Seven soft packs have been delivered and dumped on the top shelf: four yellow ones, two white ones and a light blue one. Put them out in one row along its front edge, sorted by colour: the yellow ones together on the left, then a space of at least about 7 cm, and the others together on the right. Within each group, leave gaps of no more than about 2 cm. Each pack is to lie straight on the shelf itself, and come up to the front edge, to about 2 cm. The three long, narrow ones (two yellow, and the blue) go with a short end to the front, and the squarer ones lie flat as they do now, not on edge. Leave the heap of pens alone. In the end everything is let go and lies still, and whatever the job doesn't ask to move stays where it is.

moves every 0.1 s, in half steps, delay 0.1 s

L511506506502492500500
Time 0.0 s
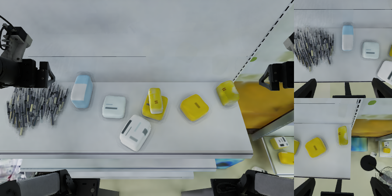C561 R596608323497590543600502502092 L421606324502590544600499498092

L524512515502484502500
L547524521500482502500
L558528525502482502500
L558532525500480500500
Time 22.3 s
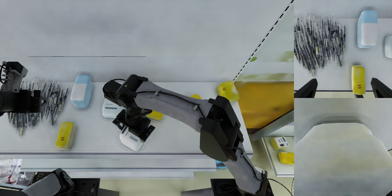C561 R488666300494597475584492447092 L404632320500588547600501499089

R498488512506500509500
R496488511506500509500
R498486512506500509500
R496482511506500509500
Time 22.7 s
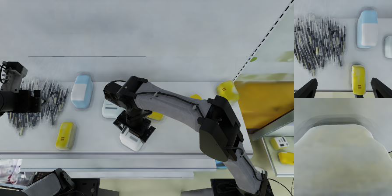C561 R488667300494597475584492447092 L404632320500588547600501499089

R498482512506500509500
R498480512506500509500
R496482509505498507500
R497488508503498505500
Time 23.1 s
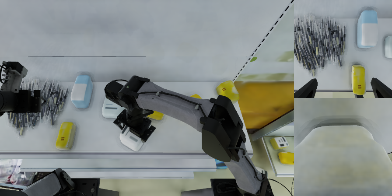C561 R487665301491597477584496446092 L404632320500588547600501499089

R498498502
hold
hold
R498500502500498500460
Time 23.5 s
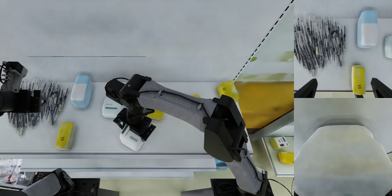C561 R487665301490597478585496447092 L404632320500588547600501499089

R498500502500500500460
R498500500500500500460
R498500502500500500460
R500500502500500500460
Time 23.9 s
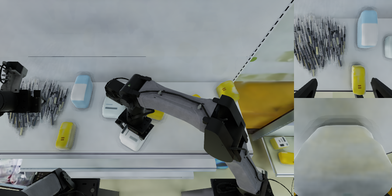C561 R487665301490597478585496447076 L404632320500588547600501499089

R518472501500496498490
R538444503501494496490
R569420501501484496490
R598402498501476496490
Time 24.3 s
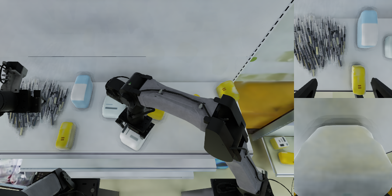C561 R490661302491597477586496450076 L404632320500588547600501499089

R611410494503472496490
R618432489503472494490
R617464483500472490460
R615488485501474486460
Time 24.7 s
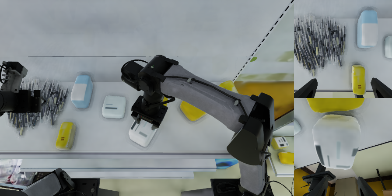C561 R503646304488597479591503459037 L404632320500588547600501499089

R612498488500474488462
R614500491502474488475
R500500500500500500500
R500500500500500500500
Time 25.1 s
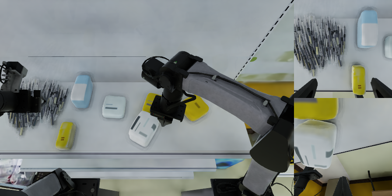C561 R516644304490597479594503466000 L404631320500588547600501499089

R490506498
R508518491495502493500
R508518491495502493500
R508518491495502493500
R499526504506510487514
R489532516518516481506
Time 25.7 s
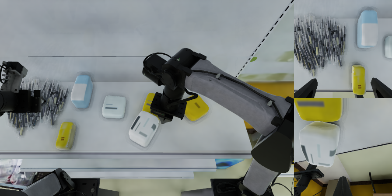C561 R514643305488597481594505466003 L404631320500588547600501499089

R476534522529522477527
R469536527536524472522
R469536527538526468540
R470532529541526467530
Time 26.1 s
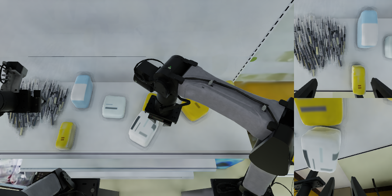C561 R510646305497600494592500461042 L404631320500588547600501499089

R473526527542524469540
R473524525540522471531
R475522524535520474522
R480520523531516477508
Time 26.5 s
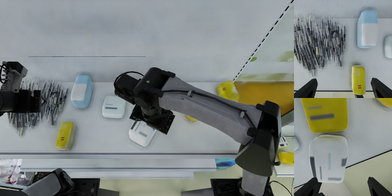C561 R503649307508599511589498455089 L404631320500588547600501499089

R488518518524514478500
R495516515522512480500
R502514511516510481500
R504514509514508480500
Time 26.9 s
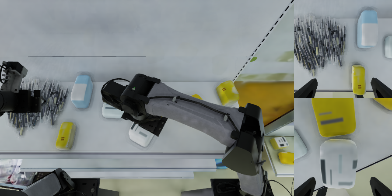C561 R500650309512597519587499451091 L404631320500588547600501499089

R503514507513508482500
R499516506513506482500
R499518504512506482500
R503516505509506483500
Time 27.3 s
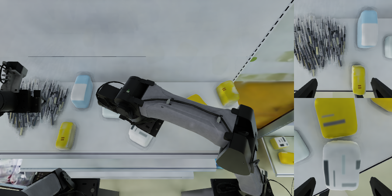C561 R498650309515596523587499450091 L404631320500588547600501499089

R509514504509504485500
R513512505507504485500
R514512503506504487500
R514512503506504487500
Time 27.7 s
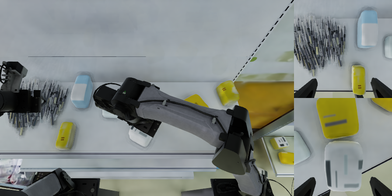C561 R497650309516596524586498449091 L404631320500588547600501499089

R512512502506502487500
R510512502504502489500
R508512501502502490500
R504504501
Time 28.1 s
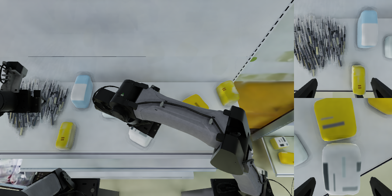C561 R499652309521594525585495448091 L404631320500588547600501499089

hold
R500494500
hold
hold
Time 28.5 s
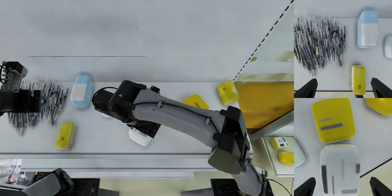C561 R499652310522594526585494448091 L404631320500588547600501499089

hold
R491500504505494507500
R482502511510490514500
R482516509508492512500
R485520505504494509500
R484512507506494511500
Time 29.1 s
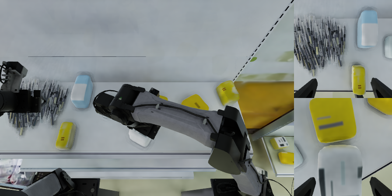C561 R499656310522594527585494448091 L404631320500588547600501499089

R487512506504494511500
R491514504504494509500
R489508504504494509500
R489508504504494509500
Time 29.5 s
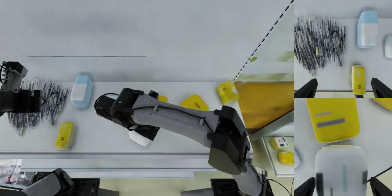C561 R498660310522594527585495448091 L404631320500588547600501499089

R489510504504494509500
R491512502502494509500
R493512503502496509500
R491504502502496509500
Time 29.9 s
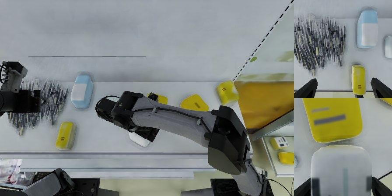C561 R499664310522594527585495448091 L404631320500588547600501499089

R493502503503494507500
R493504503503494507500
R496506501503494507500
R496508501503494507500
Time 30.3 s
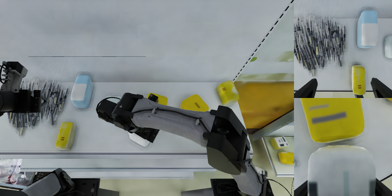C561 R499666310522594527585495448091 L404631320500588547600501499089

R496508501503494507500
R493502503503494507500
R493496503503494507500
R491492504503494507500
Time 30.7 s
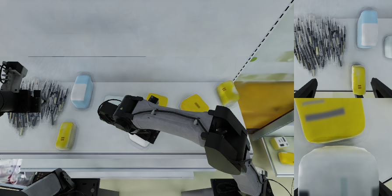C561 R499668309522594527585495448091 L404631320500588547600501499089

R493492503503496507500
R493492503503494507500
R493492503503494507500
R495492503503496507500
R495488503503496507500
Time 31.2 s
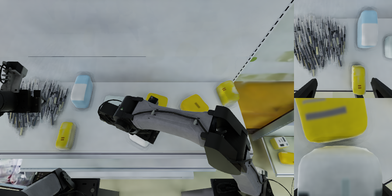C561 R499668309521594527586495449091 L404631320500588547600501499089

R495486503
R496490501
hold
R502504500
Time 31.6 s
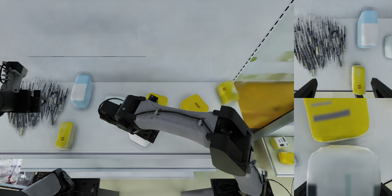C561 R498666310518594529587499451091 L404631320500588547600501499089

R502504498
R502504498
R502504498
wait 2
R500502500498502498460
R500502500498502498460
R500502500498502498460
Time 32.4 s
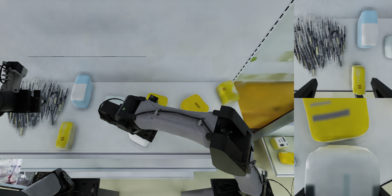C561 R498666310518594529587498451076 L404631320500588547600501499089

R500502500498502498460
R500502500500502498460
hold
hold
hold
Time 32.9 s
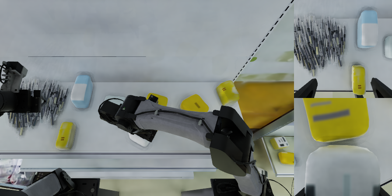C561 R498666310518594529587499451076 L404631320500588547600501499089

R513480496497500493490
R526456491494500487490
R525410495496498491490
R523376498497496495490
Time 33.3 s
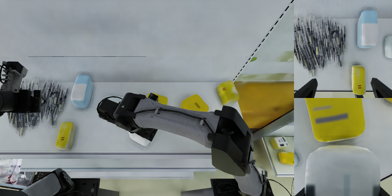C561 R498660310520594528587497451076 L404631320500588547600501499089

R521388508502490502490
R522410514503484507490
R557452511504478503490
R578464506503472507490
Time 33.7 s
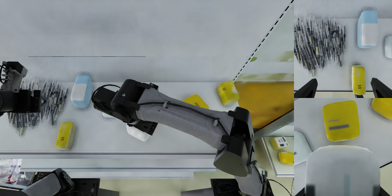C561 R499648310516594530590498456076 L404631320500588547600501499089

R572470509504478509490
R561472513506478513490
R553482512508478514490
R571494503504476509490
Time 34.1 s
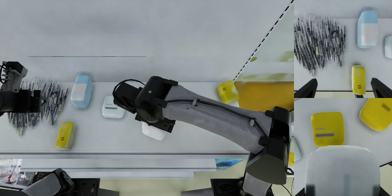C561 R513645309515594530593497464076 L404631320500588547600501499089

R552490504504478511490
R551484508504478513490
R556488506504476513490
R571496499502476511490
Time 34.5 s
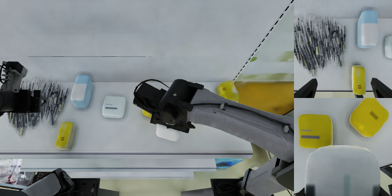C561 R525645309514594531596496472076 L404631320500588547600501499089

R553494498502480511490
R549494499502476513490
R553498500502474513490
R568504494502472513490
